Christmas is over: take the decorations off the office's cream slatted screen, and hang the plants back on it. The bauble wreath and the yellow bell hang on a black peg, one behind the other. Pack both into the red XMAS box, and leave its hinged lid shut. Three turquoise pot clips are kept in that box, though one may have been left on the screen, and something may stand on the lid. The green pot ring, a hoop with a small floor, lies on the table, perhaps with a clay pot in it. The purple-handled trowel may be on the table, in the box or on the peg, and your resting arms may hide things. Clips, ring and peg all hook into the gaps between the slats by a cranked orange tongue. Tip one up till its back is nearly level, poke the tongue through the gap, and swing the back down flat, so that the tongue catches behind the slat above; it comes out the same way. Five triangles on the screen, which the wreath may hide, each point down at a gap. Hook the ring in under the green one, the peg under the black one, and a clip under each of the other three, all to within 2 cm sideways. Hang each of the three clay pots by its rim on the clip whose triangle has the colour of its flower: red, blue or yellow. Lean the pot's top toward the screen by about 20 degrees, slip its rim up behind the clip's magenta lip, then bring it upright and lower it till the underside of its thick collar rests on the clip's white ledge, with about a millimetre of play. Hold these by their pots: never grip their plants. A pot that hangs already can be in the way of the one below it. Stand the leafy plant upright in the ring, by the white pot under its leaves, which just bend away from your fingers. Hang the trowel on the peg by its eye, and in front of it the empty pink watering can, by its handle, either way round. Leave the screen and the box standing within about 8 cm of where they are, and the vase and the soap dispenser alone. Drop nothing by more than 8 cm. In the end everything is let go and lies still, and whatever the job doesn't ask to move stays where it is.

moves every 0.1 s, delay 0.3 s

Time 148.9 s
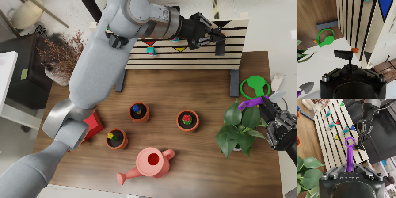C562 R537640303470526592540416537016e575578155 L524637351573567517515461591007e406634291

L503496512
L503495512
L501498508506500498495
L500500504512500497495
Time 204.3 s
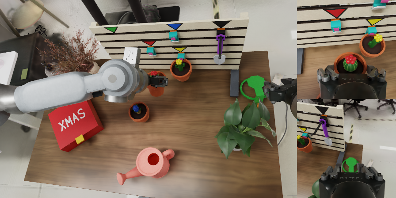C562 R550649318496576565600500505039e591581188 L464678346514589543596498473082e364600299

L495492515499496501490e504479505
L496494512499498501490
L496496510499498500490
L497496509499498500490
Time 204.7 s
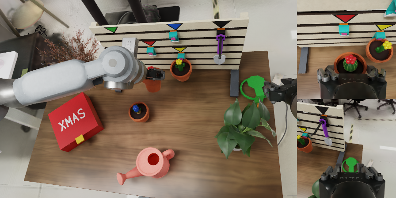C562 R550649318496576565600500505039e591581188 L461677350509592539598499479082e366596301

L498495508e503487502
L498494509500498500490e503485503
L497494509
L498496506500498500490
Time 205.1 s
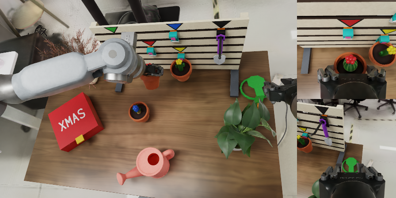C562 R550649318496576565600500505039e591581188 L459677354507593537598499482082e367593302

L499497504
L500497503
L500496503
L500496503
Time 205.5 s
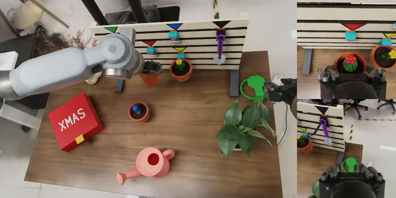C562 R550649318496576565600500505039e591581188 L458676355506593536599499484082e367590302

L500496503
L500498502
hold
hold
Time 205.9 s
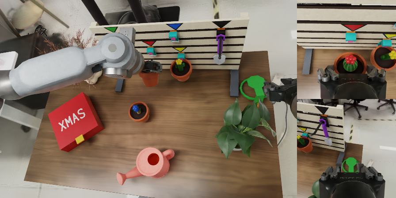C562 R550649318496576565600500505039e591581188 L458676356506593536599499484082e368590302

L502499506
L503499511500500501490
L504498514
L503498513
L501499508
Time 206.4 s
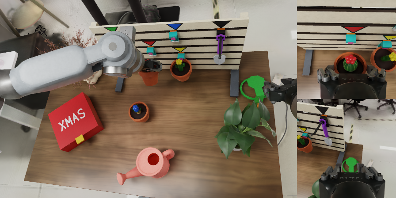C562 R550649318496576565600500505039e591581188 L458675357506593536599500484082e368590302

L501500506
L503499505e504492502
L502498506e504491502
L501497506
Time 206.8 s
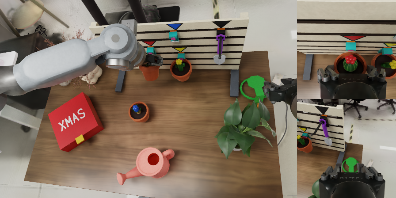C562 R550649318496576565600500505039e591581188 L459675362505593536599501484082e371589303

L499499504501500500490
L501498502503501499490
L500498501507501499490
L500499500510501498490
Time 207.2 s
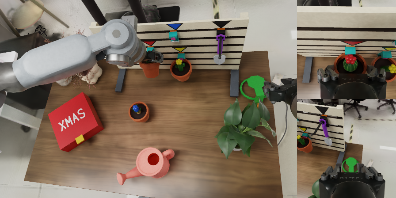C562 R550649318496576565600500505039e591581188 L460673364506593537599500484082e372587304

L500501499511501498490
L500501499511500498490
L501502498511500498490
L501503498510501498490
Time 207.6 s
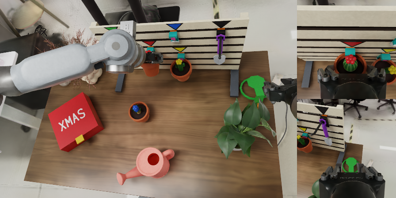C562 R550649318496576565600500505039e591581188 L460672365507588547599500484082e369587303

L501504498510501498490
L500504497510501498490
L500503497506501499490
L500504496
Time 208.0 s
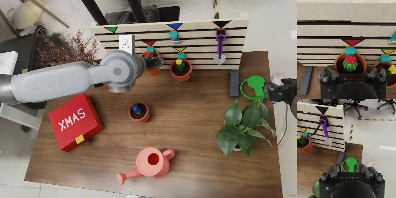C562 R550649318496576565600500505039e591581188 L460672366509579560599500484082e366590302

L500503497
L500503497
L500503498
L500503498
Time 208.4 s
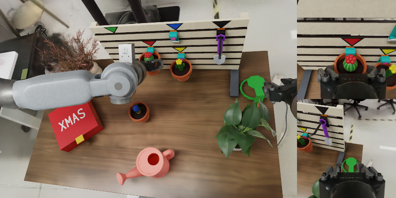C562 R550649318496576565600500505039e591581188 L460673366511574566599500484082e365591301

L500502498
hold
hold
hold
hold
